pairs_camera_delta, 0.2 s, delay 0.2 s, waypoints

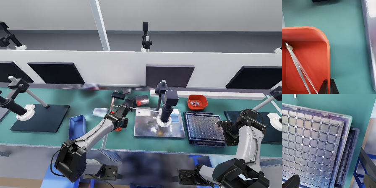R 516 250 703, 16 47 87, 10 87 -48, 91. L -141 212 842, -1 26 96, 98 20 -5, 3. Camera 890, -1 -62 -78

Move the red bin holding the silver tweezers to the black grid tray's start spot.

R: position x=-1 y=+0 z=+0 rotation rx=+0.0 ry=+0.4 rz=-0.1 grip=+1 | L: position x=-2 y=+38 z=+13 rotation rx=+1.2 ry=-3.7 rz=-2.6 grip=-3
